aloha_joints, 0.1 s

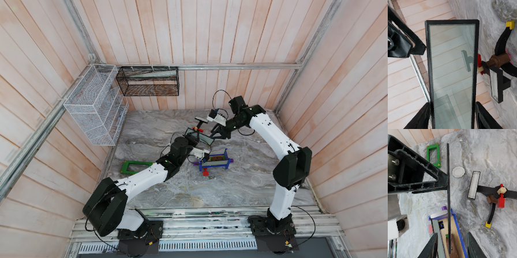R joints 21 109 108 -63 -42 -42, 370 -43 235, 5 74 -67, 96 -23 -18, 34. L joints -40 82 47 19 -13 104, 369 46 219, 86 -43 -27, -10 38 -92, 55. Camera -117 59 880, 63 -1 -78, -2 -100 0
[-0.692, 1.423, 0.826, 0.328, -0.225, 1.814, 0.60, 0.371, 1.910, 1.885, -1.108, -0.727, -0.728, 0.37]

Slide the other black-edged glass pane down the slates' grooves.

[-0.692, 1.423, 0.826, 0.328, -0.225, 1.814, 0.45, 0.383, 1.931, 1.882, -1.042, -0.799, -0.675, 0.37]
